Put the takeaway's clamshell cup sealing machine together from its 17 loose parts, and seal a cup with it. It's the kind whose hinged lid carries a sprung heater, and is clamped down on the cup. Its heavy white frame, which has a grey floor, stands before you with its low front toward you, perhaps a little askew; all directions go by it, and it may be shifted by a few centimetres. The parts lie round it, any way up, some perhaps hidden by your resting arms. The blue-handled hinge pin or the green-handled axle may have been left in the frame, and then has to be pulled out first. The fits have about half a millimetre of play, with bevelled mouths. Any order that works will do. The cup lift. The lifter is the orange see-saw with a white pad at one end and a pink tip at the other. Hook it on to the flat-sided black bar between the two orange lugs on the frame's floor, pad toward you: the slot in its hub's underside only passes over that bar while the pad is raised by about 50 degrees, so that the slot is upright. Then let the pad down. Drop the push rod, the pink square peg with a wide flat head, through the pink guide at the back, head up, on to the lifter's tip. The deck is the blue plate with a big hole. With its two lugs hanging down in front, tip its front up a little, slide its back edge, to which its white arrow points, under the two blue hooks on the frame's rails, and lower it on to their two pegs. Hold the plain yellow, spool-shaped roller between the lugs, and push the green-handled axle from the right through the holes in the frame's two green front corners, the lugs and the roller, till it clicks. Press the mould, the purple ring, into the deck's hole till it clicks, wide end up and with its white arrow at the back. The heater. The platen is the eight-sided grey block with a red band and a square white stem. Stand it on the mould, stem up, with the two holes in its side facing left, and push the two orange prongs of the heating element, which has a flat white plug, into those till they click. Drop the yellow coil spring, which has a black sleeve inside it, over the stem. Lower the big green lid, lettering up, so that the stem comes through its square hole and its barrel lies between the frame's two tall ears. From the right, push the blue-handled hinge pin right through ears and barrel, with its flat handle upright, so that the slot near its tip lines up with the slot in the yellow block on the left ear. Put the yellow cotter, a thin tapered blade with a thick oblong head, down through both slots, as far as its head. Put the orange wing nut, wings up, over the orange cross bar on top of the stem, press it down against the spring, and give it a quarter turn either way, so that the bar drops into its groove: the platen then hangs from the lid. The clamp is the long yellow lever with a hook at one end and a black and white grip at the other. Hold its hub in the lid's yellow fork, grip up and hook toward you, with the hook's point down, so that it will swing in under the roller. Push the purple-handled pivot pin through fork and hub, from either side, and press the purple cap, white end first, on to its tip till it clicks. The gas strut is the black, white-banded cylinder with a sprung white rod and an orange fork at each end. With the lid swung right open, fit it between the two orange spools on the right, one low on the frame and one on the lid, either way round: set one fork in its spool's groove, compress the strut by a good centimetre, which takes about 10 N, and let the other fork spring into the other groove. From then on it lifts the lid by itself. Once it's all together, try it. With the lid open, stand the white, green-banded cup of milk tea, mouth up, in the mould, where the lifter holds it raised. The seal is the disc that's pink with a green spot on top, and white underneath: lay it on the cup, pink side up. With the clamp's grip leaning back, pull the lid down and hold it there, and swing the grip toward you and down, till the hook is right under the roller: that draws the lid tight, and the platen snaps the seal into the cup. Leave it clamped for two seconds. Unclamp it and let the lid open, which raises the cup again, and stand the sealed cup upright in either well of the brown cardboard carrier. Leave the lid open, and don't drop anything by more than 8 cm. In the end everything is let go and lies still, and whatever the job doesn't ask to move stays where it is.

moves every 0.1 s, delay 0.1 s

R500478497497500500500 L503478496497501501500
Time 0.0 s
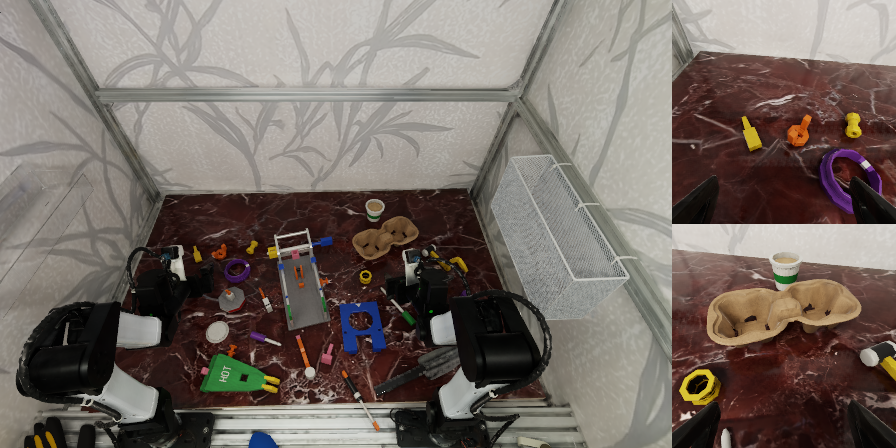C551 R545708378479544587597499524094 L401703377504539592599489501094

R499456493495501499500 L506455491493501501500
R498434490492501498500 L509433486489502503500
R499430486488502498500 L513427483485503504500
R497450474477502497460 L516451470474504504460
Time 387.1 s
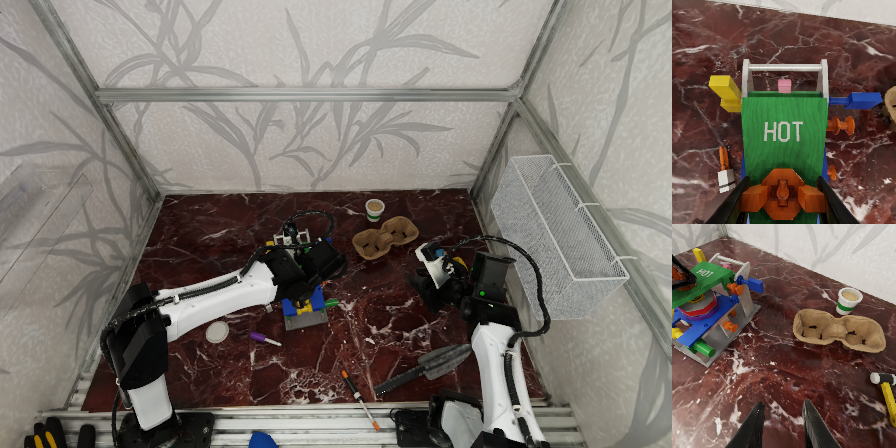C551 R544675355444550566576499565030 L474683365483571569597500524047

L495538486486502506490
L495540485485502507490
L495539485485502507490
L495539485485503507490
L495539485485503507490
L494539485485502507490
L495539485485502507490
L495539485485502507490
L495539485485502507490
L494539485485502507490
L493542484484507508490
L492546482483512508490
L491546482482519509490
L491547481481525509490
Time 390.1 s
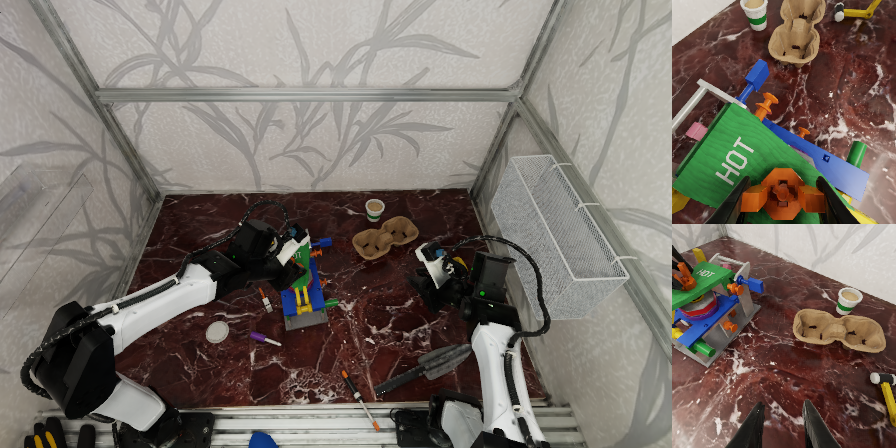C551 R544675355444550566576499565030 L475683365553571546565501424047

L485551478481529511490
L485550480482529511490
L487545482484526510490
L488539484486522509490
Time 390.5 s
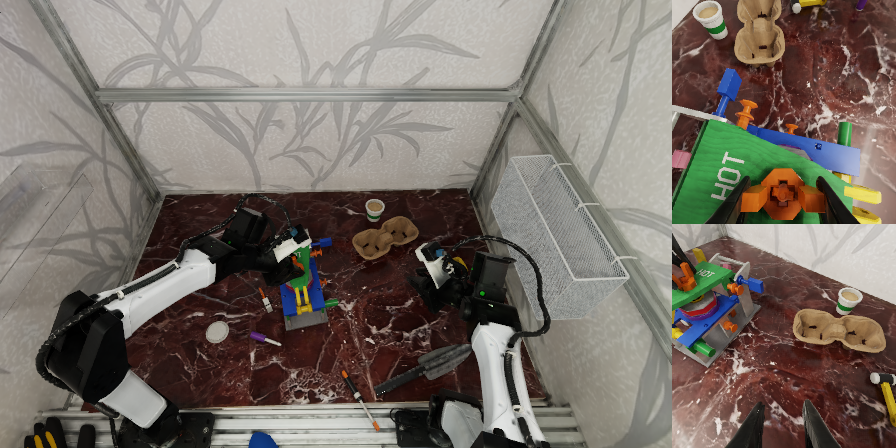C551 R544675355444550566576499565030 L475683365562572531544501410047

L491529488490515506490
L495518492493510503490
L498508496496506500490
L501499500498504498490
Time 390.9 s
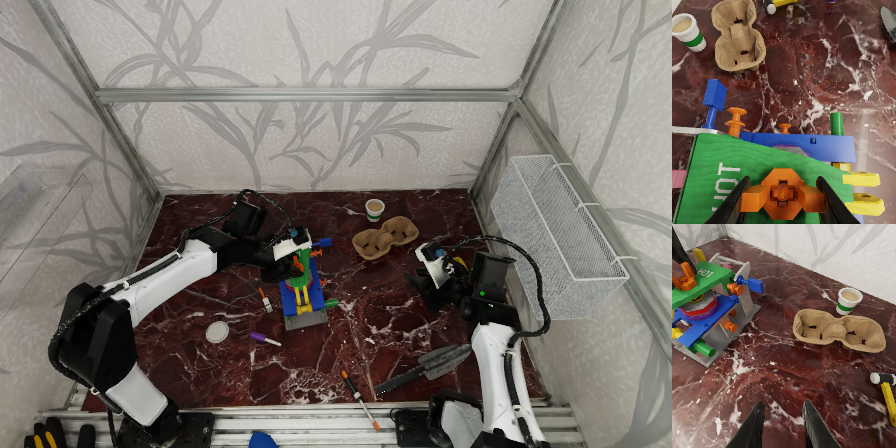C551 R544675355444550566576499565030 L476683365566573521527503404047

L501499500497503498490
L501500500497503498490
L501500500497503498490
L501500501497503498490
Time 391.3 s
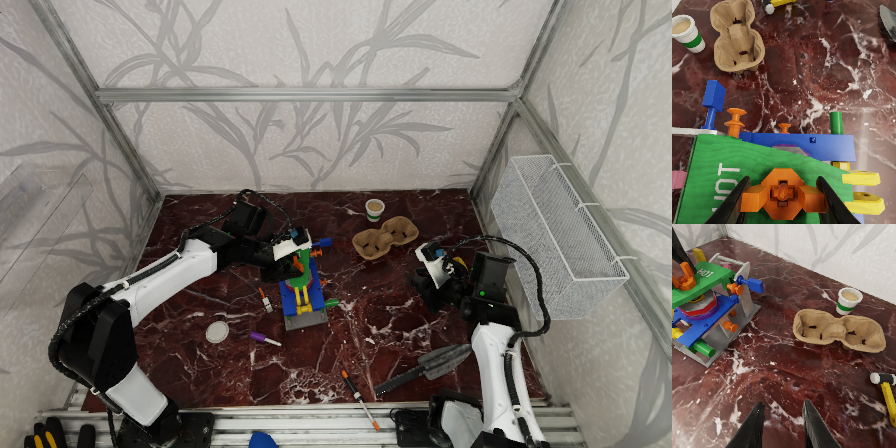C551 R544675355444550566576499565030 L476683364566573521526503404047

L501500501497503498490
L501500501497503498490
L502500501497502498490
hold
hold
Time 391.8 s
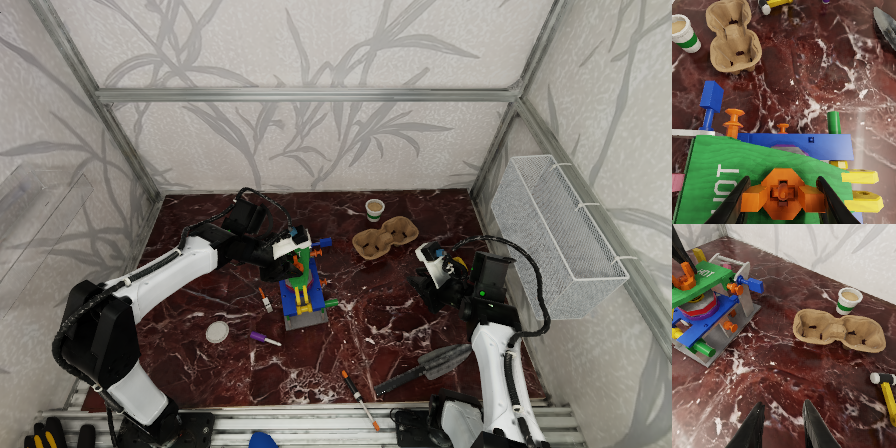C551 R544675355444550566576499565030 L476683365567572518525501403047

hold
hold
hold
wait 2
L501500500500500500514
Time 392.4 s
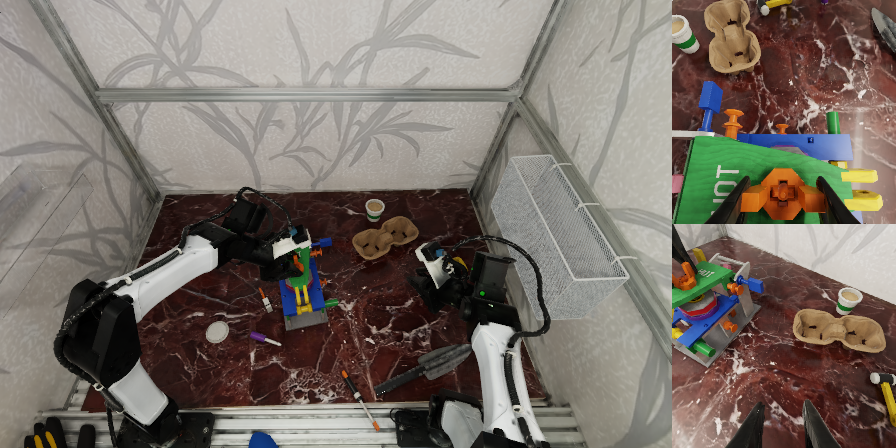C551 R544675355444550566576499565030 L476683365567572517524500403047

L501500500500500500514
L501500500500500500513
L500497500
L494488498
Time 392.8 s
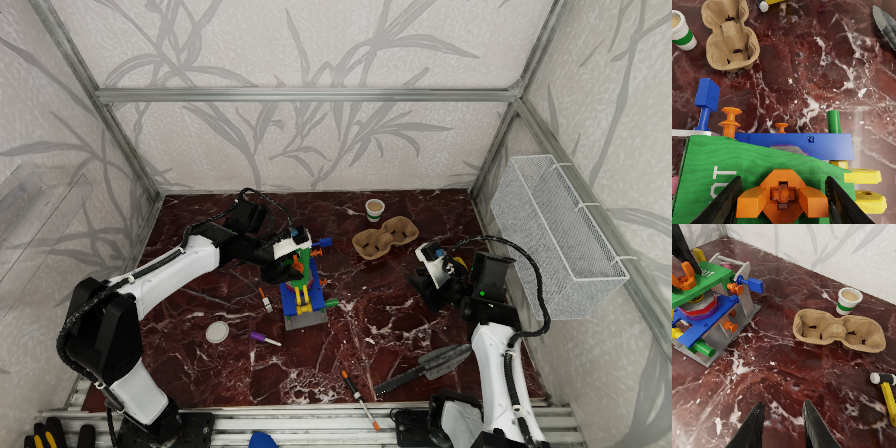C551 R544675355444550566576499565030 L476684365567573516524499403060

L487481496
L482474495
L479466494503500498500
L481463493502498498500
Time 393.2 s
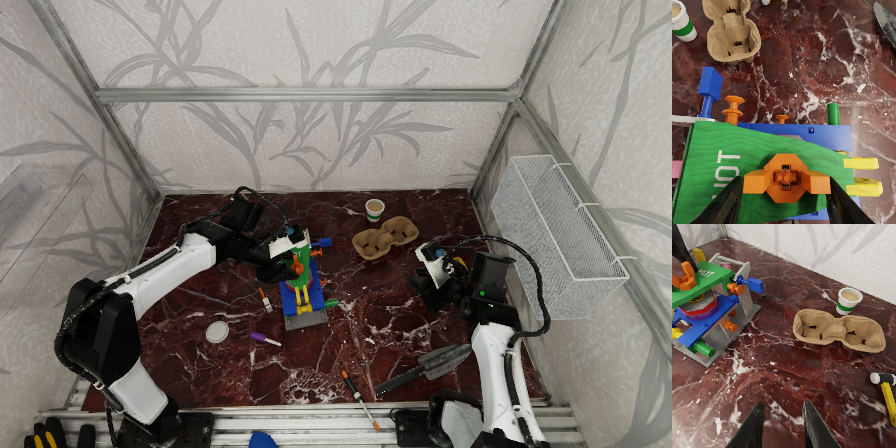C551 R544675355444550566576499565030 L472683365565574515526497403060

L483465491499496498500
L481476491493490500500
L477486491488485500500
L473494491485481501500
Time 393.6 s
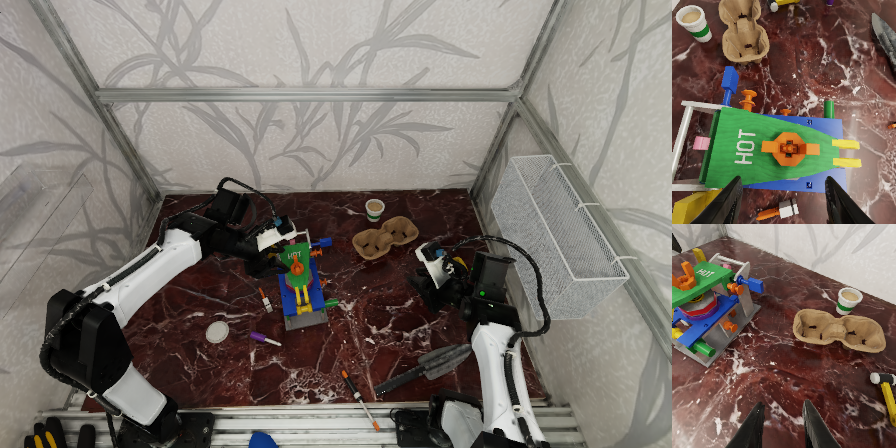C551 R544675355444550566576499565030 L467676364565574517531495405060

L470498491484479502500
L469503491484478502478
L468508490484477503478
L468514489483477504488
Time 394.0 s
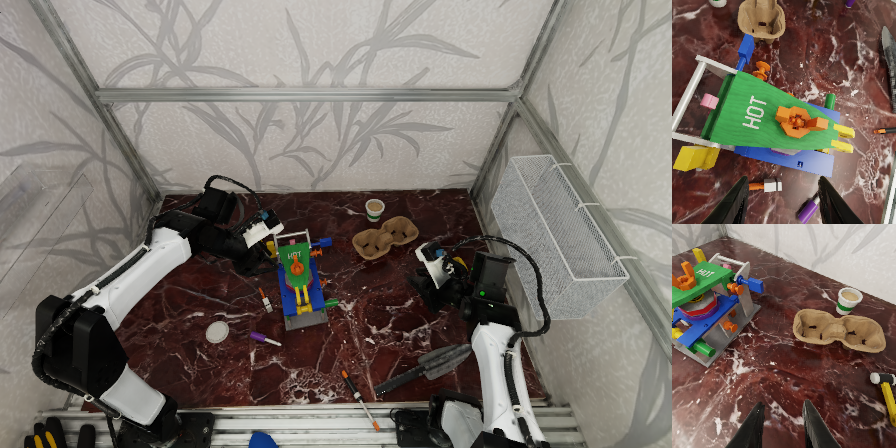C551 R544675355444550566576499565030 L459676363562577517549480415045

L469517489482477504500
L471519490482476505500
L472520490482476505500
L474521489483476505500
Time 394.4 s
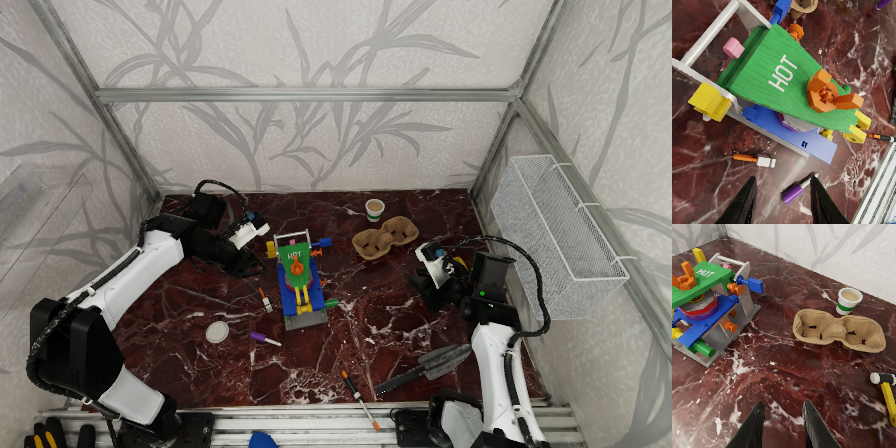C551 R544675355444550566576499565030 L452681361556581516566468432039

L475521490483476505500
L477522490482476505500
L479522491483476505500
L481525491482476505500
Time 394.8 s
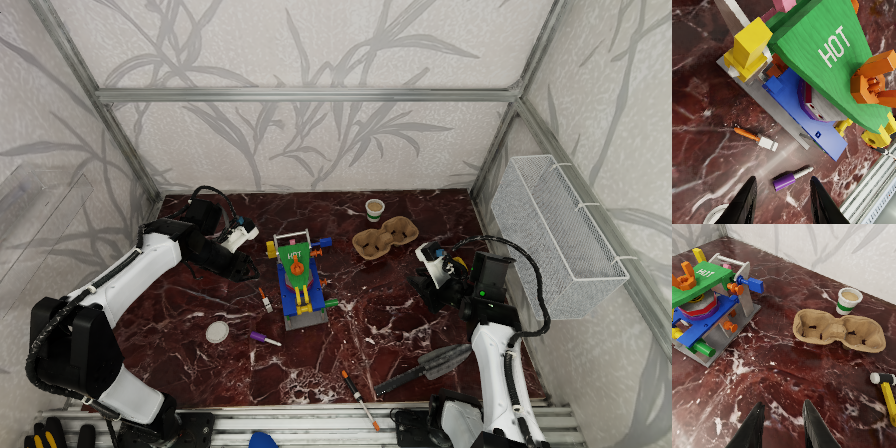C551 R544675355444550566576499565030 L446686360551585514579460454039

L483529490480476505500
L485529492480476505500
L487531491479476505500
L489531491479476505500
